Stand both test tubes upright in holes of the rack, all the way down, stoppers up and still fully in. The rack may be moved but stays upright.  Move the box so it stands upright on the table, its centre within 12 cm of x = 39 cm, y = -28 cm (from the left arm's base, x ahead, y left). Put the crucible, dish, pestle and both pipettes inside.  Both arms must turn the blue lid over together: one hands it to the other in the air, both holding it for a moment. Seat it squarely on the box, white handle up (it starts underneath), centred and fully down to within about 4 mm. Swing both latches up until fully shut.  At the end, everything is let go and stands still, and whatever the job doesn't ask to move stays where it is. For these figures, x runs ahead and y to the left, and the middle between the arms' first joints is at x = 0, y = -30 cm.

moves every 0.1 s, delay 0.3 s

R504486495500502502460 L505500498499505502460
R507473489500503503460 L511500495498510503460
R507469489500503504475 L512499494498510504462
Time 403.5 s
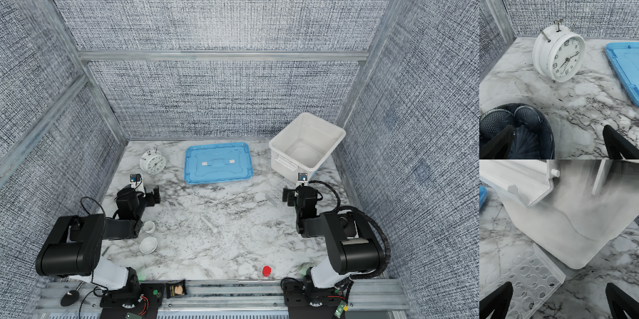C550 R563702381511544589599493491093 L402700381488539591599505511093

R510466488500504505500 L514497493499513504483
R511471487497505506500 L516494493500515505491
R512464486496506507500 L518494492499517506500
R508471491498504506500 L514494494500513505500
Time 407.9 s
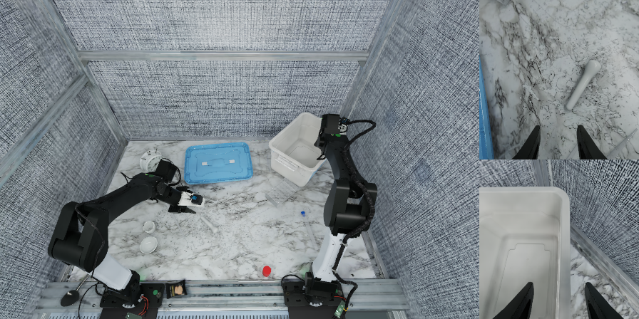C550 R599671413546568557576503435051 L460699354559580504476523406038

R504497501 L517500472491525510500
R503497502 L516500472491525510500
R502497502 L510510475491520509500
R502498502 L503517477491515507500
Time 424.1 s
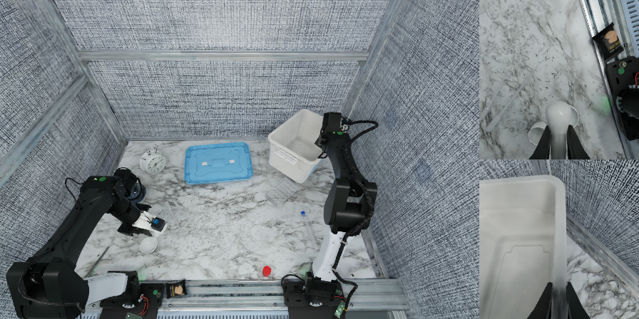C550 R599671413543571556574508433014 L427683324534594490466502406018

R499484503505500500490 L497498500
R500484503505500500490 L497498500
R500484503505500500490 L498498500
R500484503505500500490 L498498500
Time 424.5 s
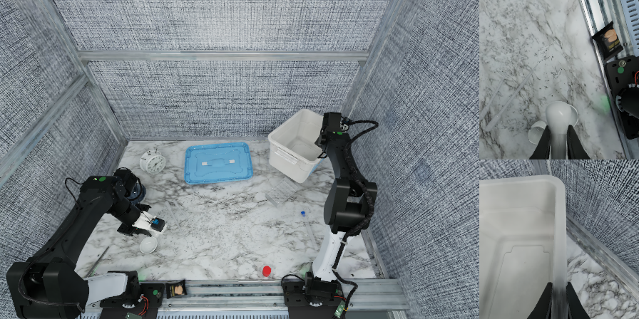C550 R599671413543571556574508433014 L427683323533594490466502406018

R500484503505500500490 L498498500
R500484503505500500490 L497498500
R499484503505500500490 L497498500
R499484503505500500490 L498498500
R499485503505500500490
R500486503504500500490
R500488503504500500490
R499489502503500500490 L498499501
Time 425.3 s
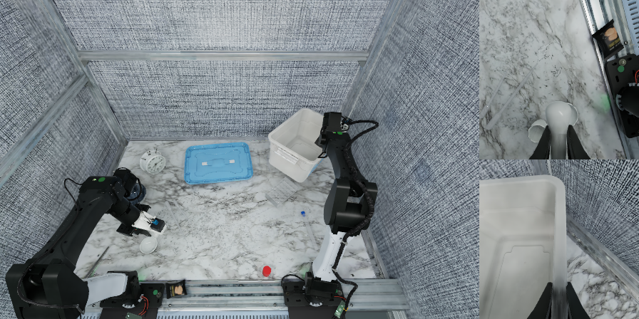C550 R599670414543570557574509433014 L427683323532594491466503406018

R499489502503500500490
R500489502503500500490
R499489502503500500490
R500489502503500500490
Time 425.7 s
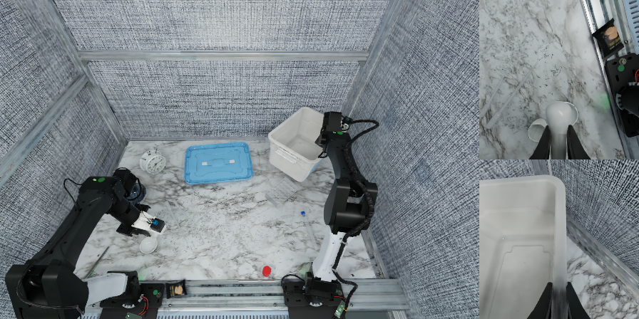C550 R599670414543570557574509433014 L426683323532594491466503406018

R499489502503500500490
R500489502503500500490
R500489502503500500490
R500489502503500500490
R499489502503500500490
R499490500
R499492496
R499494494501500500490
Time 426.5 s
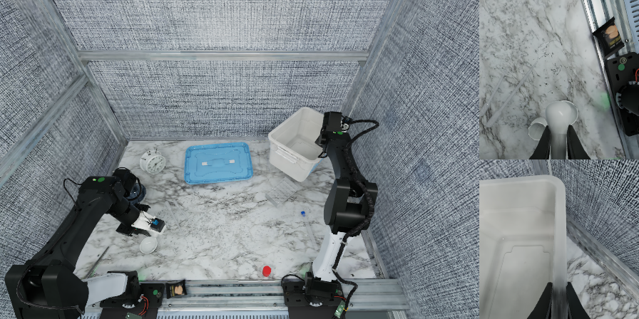C550 R599670414543570557574509433014 L426683324531595492466503406018

R499497495
R499502496
R500507497
R500508497
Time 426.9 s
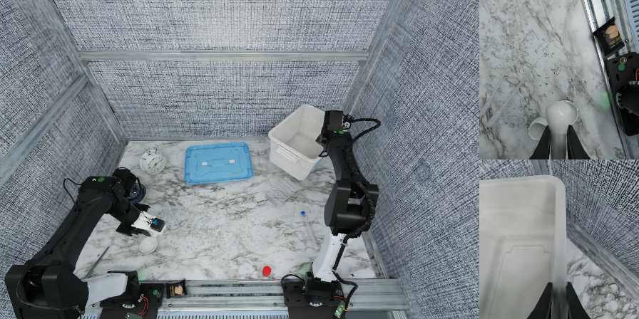C550 R599666414544568559574511433014 L426683324531595492466503406018

R500508497
R499508497
R499508497
R499508497
R499506498
R499503499
hold
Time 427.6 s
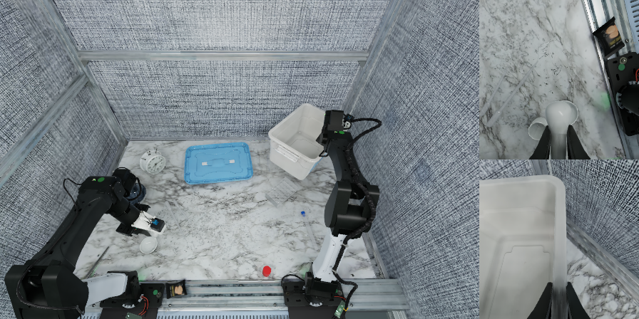C550 R599666413544568559574511433014 L426683324531595492466503406018

hold
R500485502504501500490
R500470505509501500490
R499451509514501500490
R499432513519502501490
R486425511520496501490
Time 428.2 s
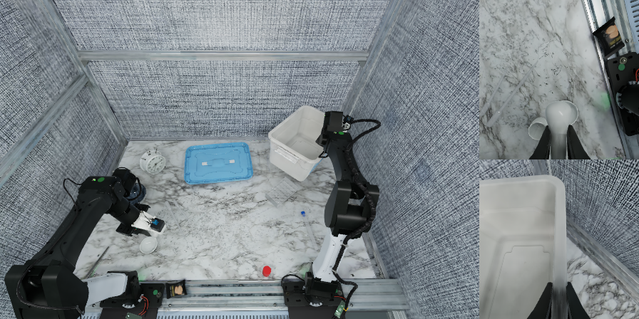C550 R599667413544568558574510433014 L426683324531595492466503406017

R472427504518490501490
R458451496512484500490
R449471495507479499490
R454490497503480499490
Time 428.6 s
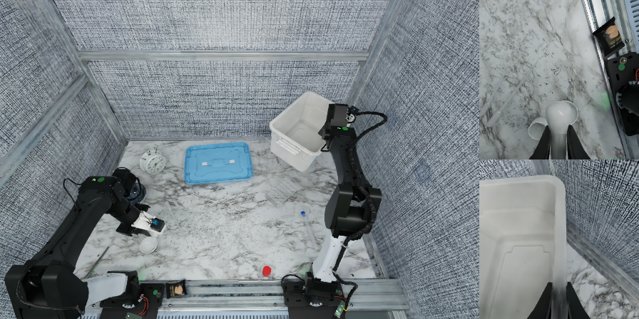C550 R599653415544560567574518435014 L426683324531595492466503406017

R455503499500479499490
R456507500499478498490
R462504500501481498490
R457498499502479498490
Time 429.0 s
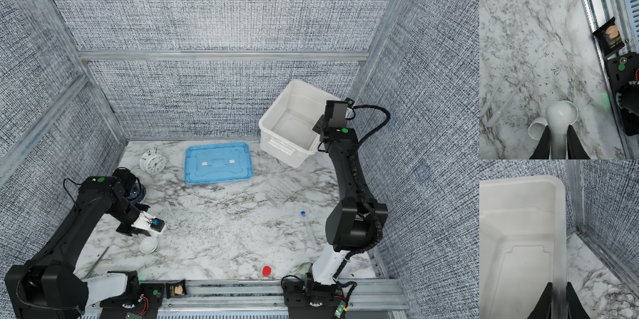C550 R585642411531554578584523450014 L426683324531595492466503406017

R453492498504478498490
R458491500505480499490
R455493498505478499490
R453497497504477499490
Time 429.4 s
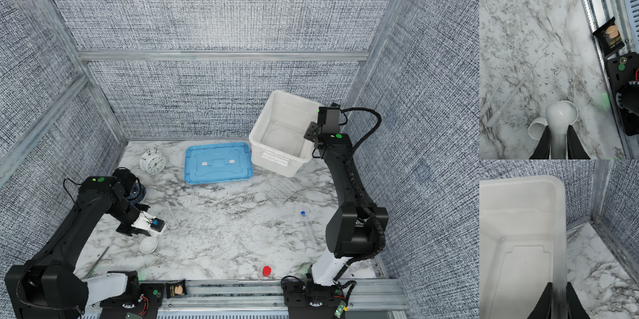C550 R575646409519558580592519465014 L426683324531595492466503406017

R459499498503480499490
R455501497502478499490
R452501496502476499490
R460501497502479500490
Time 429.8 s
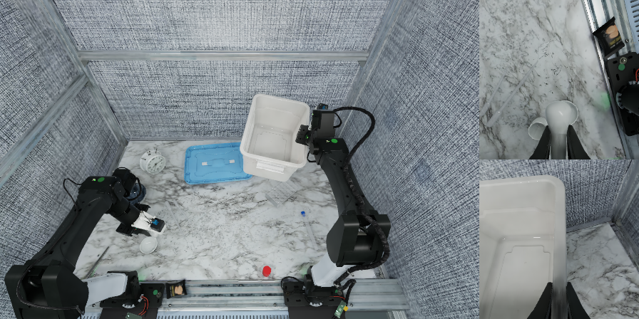C550 R563645406504556583597518483014 L426683324531595492466503406017

R456502494502477500490
R453502493501475500490
R461502494501479500490
R457504492500476500490
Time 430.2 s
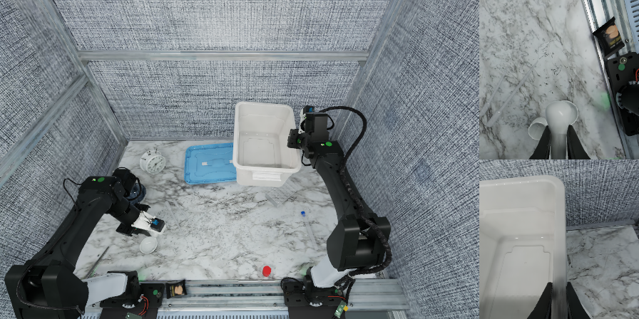C550 R552646403490556582599517501014 L426683324531595492466503406017

R455506489500474500490
R451508486499471499490
R446510484498468499490
R446512482497466499490
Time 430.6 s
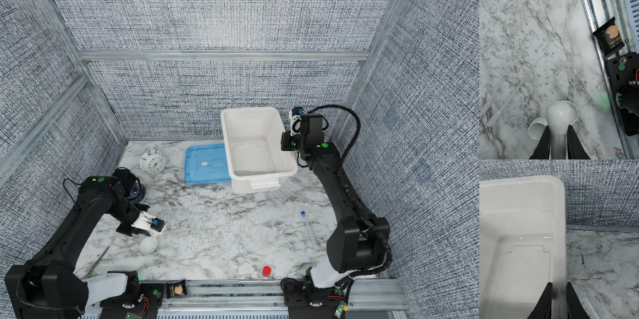C550 R542646401476555580597515519014 L426683324531595492466503406017

R448515482496466499490
R450517482494466499490
R451519482493466499490
R452520482492466499490
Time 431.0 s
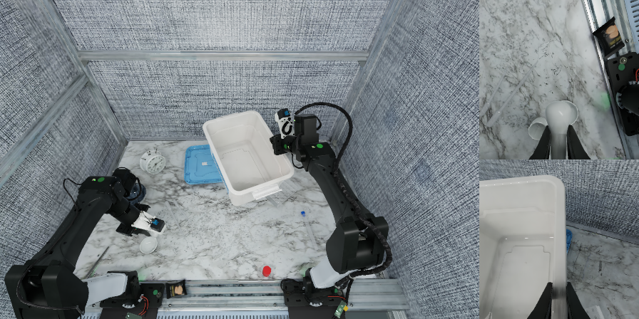C550 R530646397458554573590511543014 L426683324531595492466503406017

R453522479491465500490
R453522477490465500490
R454523474489465500490
R454524471488465500490
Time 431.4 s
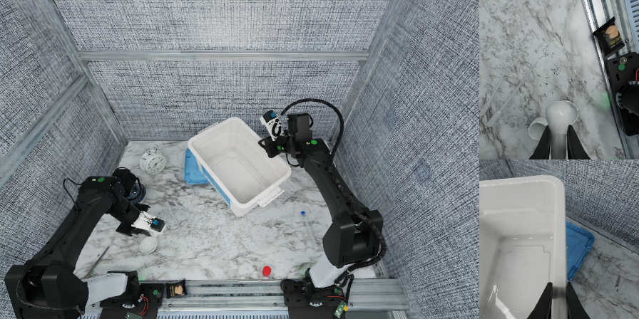C550 R519647394442555560575507566014 L426683324531595492466503406017

R455525469487464500490
R456526467486464500490
R458527465484464500490
R460534463483466500490
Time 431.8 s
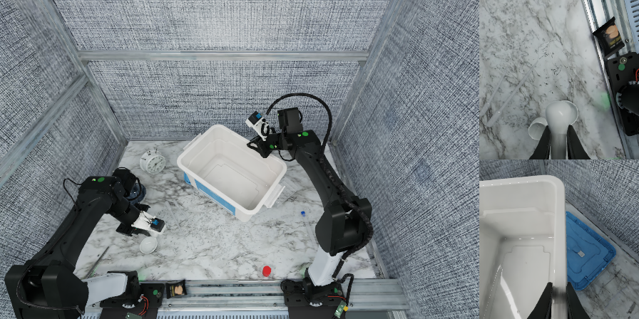C550 R508647392430556544555503584014 L426683324531595492466503406017

R461540460481466500490
R470553462480473501490
R479562465480479501490
R489553468480486502490
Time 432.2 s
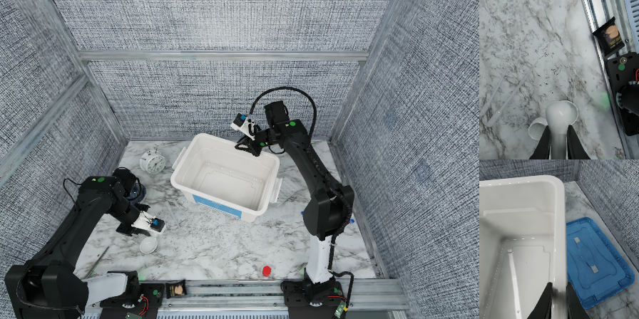C550 R497649390423559525529498596014 L426683324531595492466503406017

R492550474481489502490
R492544478483491504490
R492539478483492504490
R495541479484493502490
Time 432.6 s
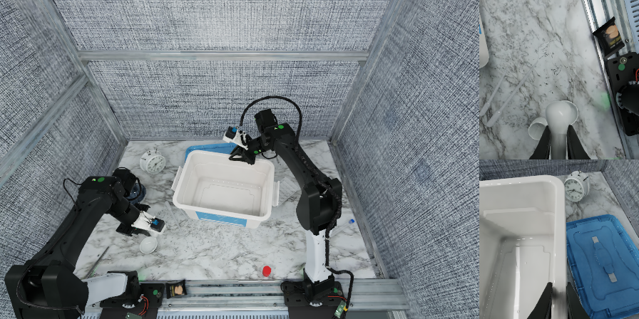C550 R492661387422562511515500599014 L426683324531595492466503406017

R497537480485494500490
R498536481487495499490
R499536481487496498490
R500534481486496497490
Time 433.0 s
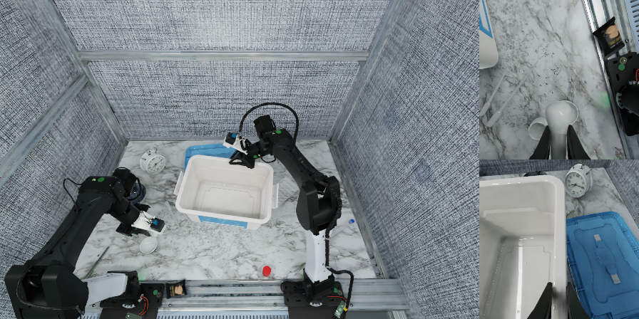C550 R492667387422562511513498599014 L426683324531595492466503406017

R501530481487496496490
R501528481487496496490
R502530482489496495490
R503533484490497494490
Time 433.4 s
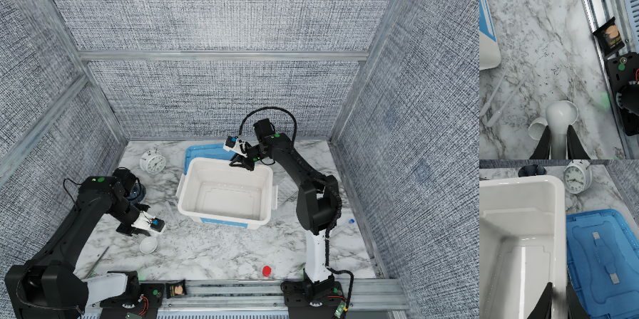C550 R492671388423562512513496599014 L426683324531595492466503406017

R503535484491497494490
R503534484490496494490
R503533483490495494490
R502533482489495494540
R503533482489495494540
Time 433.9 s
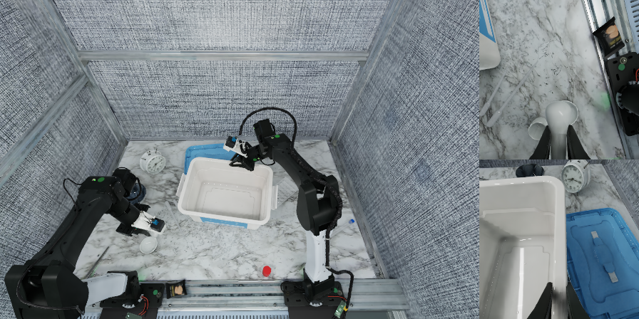C550 R492672389423562514514495599014 L426683324531595492466503406017

R503533481489495494532
R503535479487496493500
R504535478486496493500
R504536477485496493500
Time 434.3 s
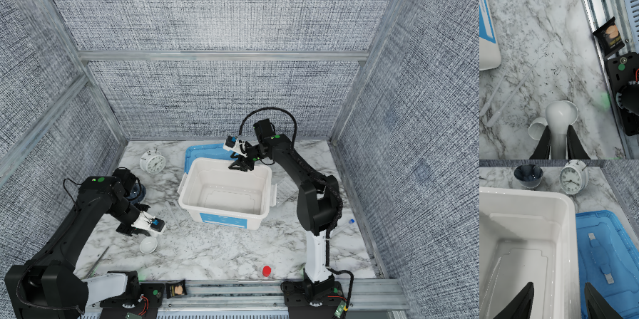C550 R492671390423562516514492599052 L426683324531595492466503406017

R505536477484496493500
R504536477484496493500
R505536477484496493500
R505537477484496493500
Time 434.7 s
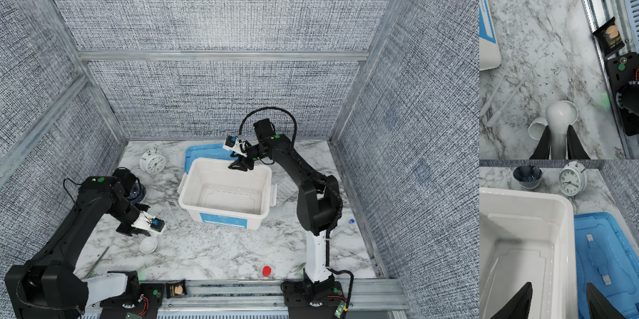C550 R492671390422561516513490599054 L426683324531595492466503406017

R505536477484496493500
R504536477484496493500
R505536477484497493500
R505536477484497493500
R505537477484497493500
R505537477484496493500
R505537477484496493500
R505537476484497493500
R505537477484497493500
R505537477484497493500
R505536477484496493500
R500500500500500500500
hold
R501503498
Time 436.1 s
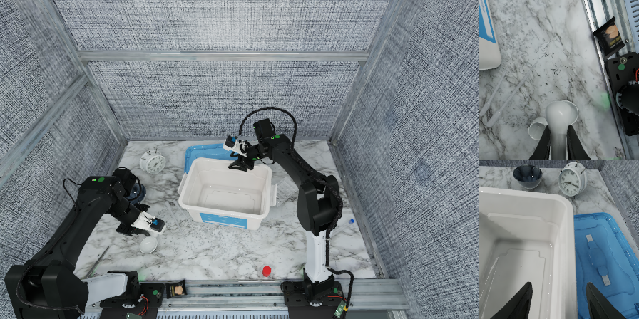C550 R492671390422561516513490599054 L426683324531595492466503406017

R503516492492499497500
R502522492491499496500
R501512496495500498500
R500505498498500499500
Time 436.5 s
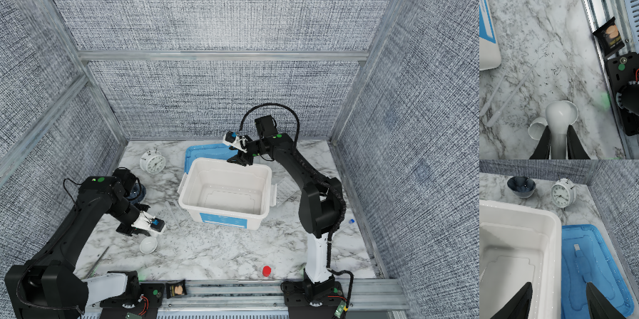C550 R491663393420555524514479597054 L426683324531595492466503406017

R502509496496500498500
R503519493492499496500
R503530492488499495500
R503536491486499494500
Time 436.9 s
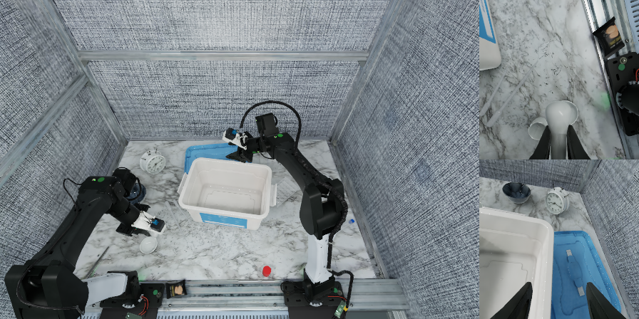C550 R490658395418550528516472595054 L426683324531595492466503406017

R503536491486499494500
R503536491486499494500
R503536491486499494500
R503536491486499494500
R503537491485499494500
R503537491485499494500
R503537491485499494500
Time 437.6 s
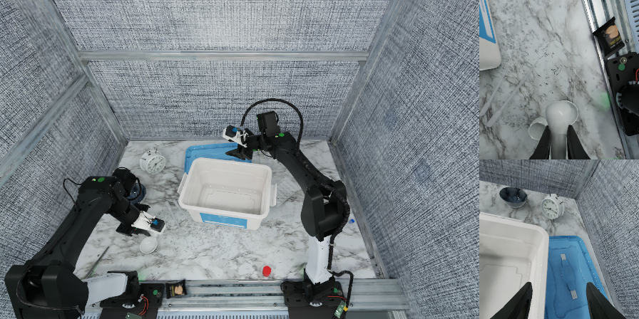C550 R490655396417548530517469594054 L426683324531595492466503406017

R503537490486499494500
R503537490486499494500
R503536491486499494500
R500500500500500500500
hold
R500502499
R502510496495500498500
R502518494492500497500
R502522494491500496500
R502523493490499496500
